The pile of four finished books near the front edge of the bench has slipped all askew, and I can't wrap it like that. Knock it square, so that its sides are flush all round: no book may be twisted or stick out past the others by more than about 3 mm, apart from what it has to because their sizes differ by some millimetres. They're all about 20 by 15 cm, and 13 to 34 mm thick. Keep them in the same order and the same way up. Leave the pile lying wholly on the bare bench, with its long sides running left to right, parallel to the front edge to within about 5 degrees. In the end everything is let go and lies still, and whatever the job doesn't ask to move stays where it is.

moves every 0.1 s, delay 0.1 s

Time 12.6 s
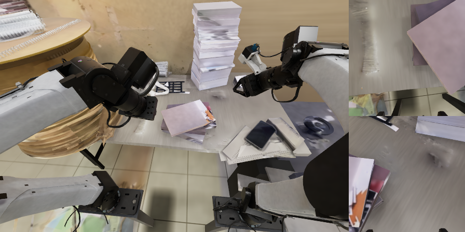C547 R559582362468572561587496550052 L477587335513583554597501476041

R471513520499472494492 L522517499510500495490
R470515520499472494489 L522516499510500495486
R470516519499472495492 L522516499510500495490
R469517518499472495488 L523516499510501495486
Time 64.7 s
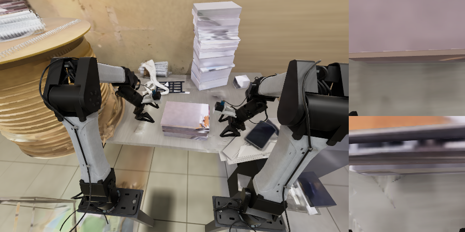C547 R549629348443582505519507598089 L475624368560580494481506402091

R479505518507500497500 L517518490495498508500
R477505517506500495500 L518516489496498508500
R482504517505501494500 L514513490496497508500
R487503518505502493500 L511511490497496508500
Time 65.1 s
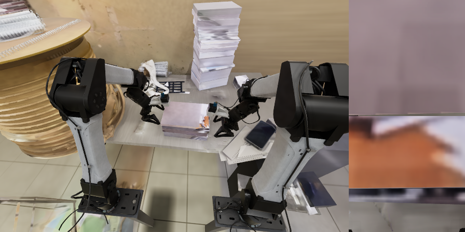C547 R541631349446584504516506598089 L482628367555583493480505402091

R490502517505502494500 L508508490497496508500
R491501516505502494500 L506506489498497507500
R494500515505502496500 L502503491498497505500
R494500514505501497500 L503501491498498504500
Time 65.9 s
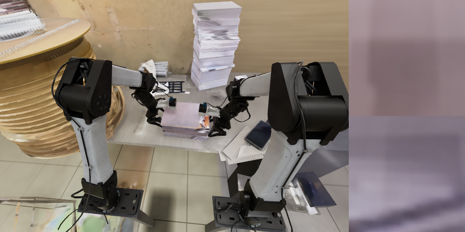C547 R537632350454589503519506598089 L485631366545589494483502402091

R490499515506500499500 L515496489
R490498515506499500500 L515496489
R490498515506499502500 L514496489498500497500
R490497515507499503500 L514496489497500496500
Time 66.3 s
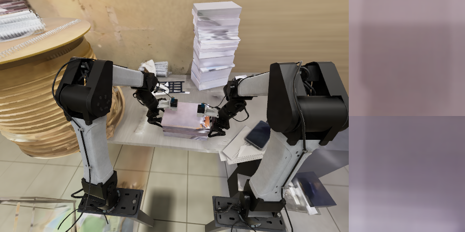C547 R537632350457590503519506598089 L485631366542590495483502401091

R490497516507499504500 L514495489497500496500
R490497515507499504500 L514495489498500495500
R490497516507499504500 L514495489498500495500
R490497514506499503500 L514496489497501495500
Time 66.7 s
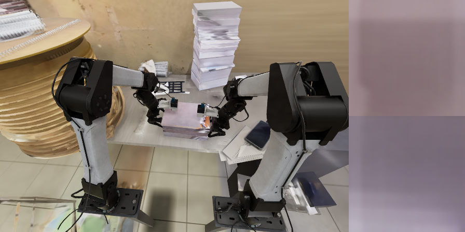C547 R537632350458590503519506598089 L485631365542591496483503401091

R490497513506499503500 L513496490496501495500
R491497513505499504500 L513496490496501495500
R491496513505499504500 L513496490496501495500
R491496512505499504500 L513496490496501495500
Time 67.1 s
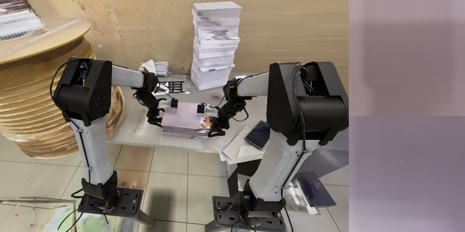C547 R537633350458591503519505598089 L485631365542591496484503401091

R491496512505499504500 L513496490496501495500
R491496512505499504500 L513496490496501495500
R491496512505499504500 L513496490496501495500
R491496512505499504500 L513496490496501495500
R491496512505499504500 L513496490496501495500
R491496512505499504500 L513496490496501495500
R491496512505499504500 L513496490496501495500
R505495511505499505500 L498496492496501494500
R520495509506498506500 L484495495496501493500
R521494509505498507500 L482495495496501493500
R528493504504498507500 L473494497496500492500
R533494497502497505500 L462494498496500494500
R533488484500500507500 L456486492496497493500
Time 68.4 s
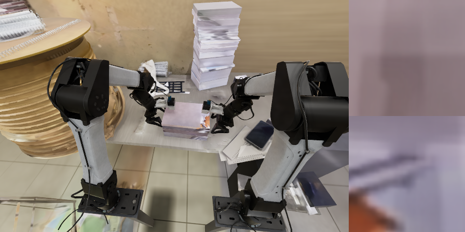C547 R543629354451587512520498598089 L481629366550586494484503401091

R531480474498503508500 L455478485497494492500
R523467461499508510500 L462464471498490490500
R515456450500512511500 L468453459498486489500
R507455444500516512505 L478452454498483488504
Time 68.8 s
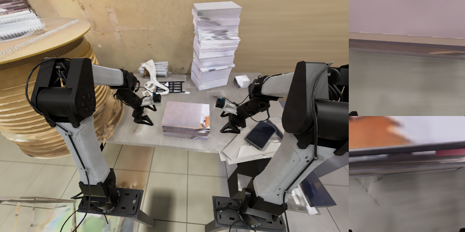C547 R551621348446582520529496596089 L470620361558581500494504400091

R501459445499518513505 L485457454498481488500
R495467447498519513500 L490466453496479488500
R492472448497521514500 L492471454495478488500
R491481457496518512500 L493480464495480491500
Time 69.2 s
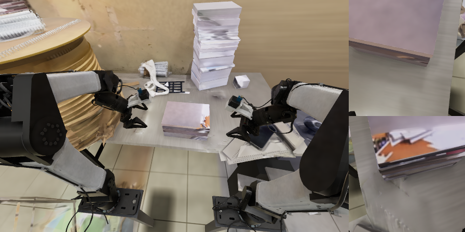C547 R550606332443573539549492587094 L467605345567572515515506401094

R492488468495514510500 L494487474495484493500
R494496477493511508500 L494495483495488495500
R496501481493509507500 L493500487495490496500
R498502483493508505500 L492501489496491498500
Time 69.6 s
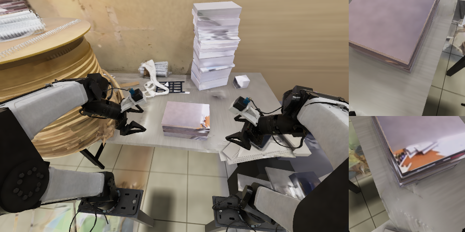C547 R548602327443569544556494582094 L467602339570569520524504403094

R498501484495507504500 L492499491497491498500
R499501485495507504500 L492499492497492499500
R499501485495507504500 L492500492497492499500
R500502487495506504500 L492502493497493499500
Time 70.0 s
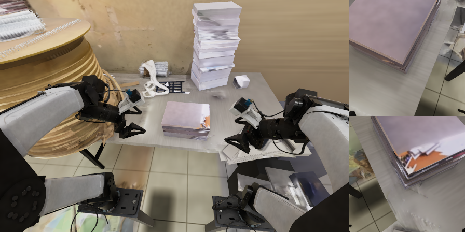C547 R547600324444567548561495579094 L467600337570567524530503405094

R500504489494505503500 L492503494497494500500
R501506491494504502500 L492504497497496500500
R502506493494503502500 L492505498497497501500
R502506493495502502500 L492505498497497501500
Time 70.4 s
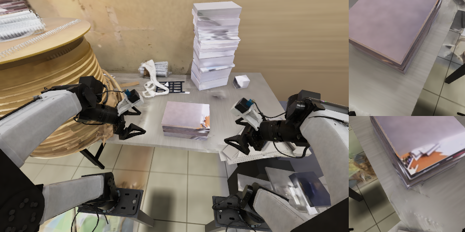C547 R546600323444567549563496578094 L467599336570566526532503405094

R503506493495502501500 L492505498497497501500
R502506493495502501500 L494505498497498501500
R502506494496501501500 L496505498
R501505496497501500500 L498504499
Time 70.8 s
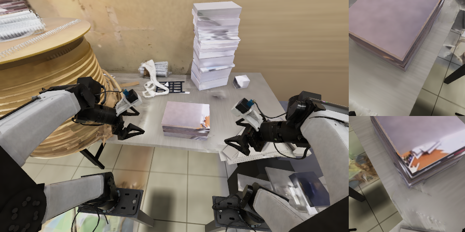C547 R547601322443567548564500577094 L465600335570567526534500406094

R502504498 L498503500
R501502499 L499502500
hold
hold
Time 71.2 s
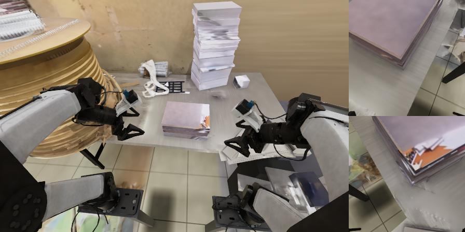C547 R546601321443567547564501577094 L465600335570567525534500406094

hold
hold
hold
hold
hold
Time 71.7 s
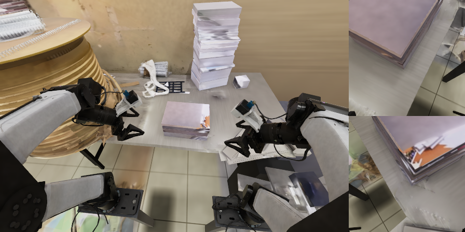C547 R547601321444568547564501576094 L465600335569568525534500406094

hold
L501508513500507503500
L503516525499513506500
L502513525500512506500
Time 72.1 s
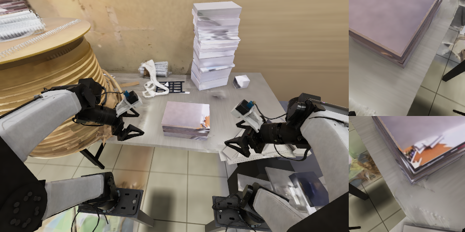C547 R547601321444568547564501577094 L465603337569569521531498405094

L504513531502515508500
L505511532505517509500
L505506529505515507500
L506513529503515508500
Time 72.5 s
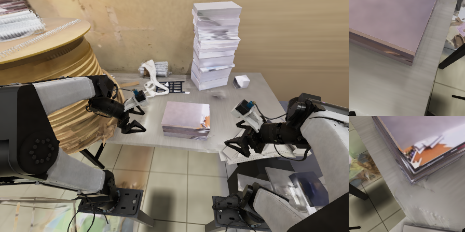C547 R547601321444568547564500577094 L467609347566575509516498401094

L508516529503516510500
L508511525503513508500
L510515525502513509500
L511517525502513510500
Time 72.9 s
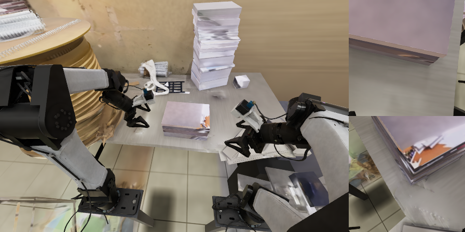C547 R547601321444568547564500577094 L469615354561580502503500400094

L513515527502513509500
L515517525501512509500
L514515520501510509500
L515513519501509509500
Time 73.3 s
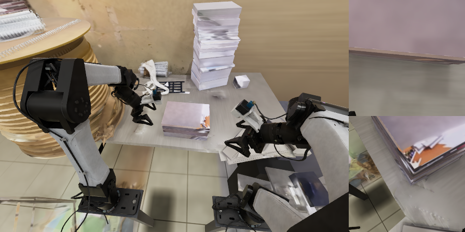C547 R547601321444568547564500577094 L474620362553585496490501400094

L513511514500507507500
L512508509500504507500
L511506504500502507500
L511504502500501507500
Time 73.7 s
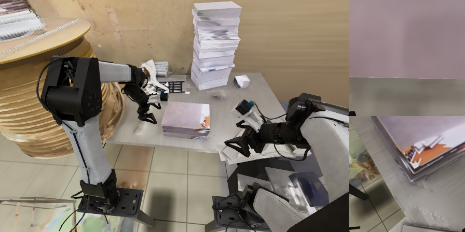C547 R547601321444568547564500577094 L478624365546589493483501401094

L511502504500500506500
L510502505501499505500
L509502505501499505500
L510502504500499505500
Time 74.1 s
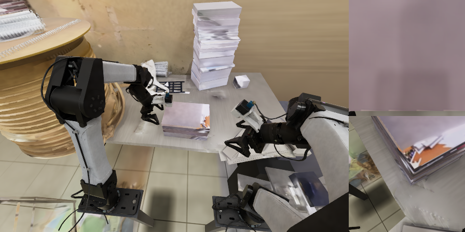C547 R547601321444568547564500577094 L480624365542591494482501402094

L511502504500499505500
L509501505500498503500
L505501505
L503500505
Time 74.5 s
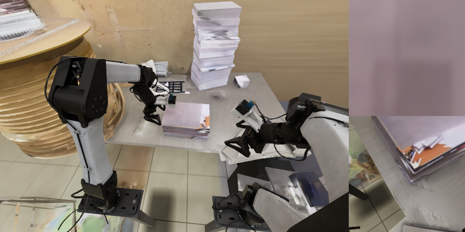C547 R547601321444568547564500577094 L482625364539592494482501402094

L503500505
L503500504
L503500504
L503500503
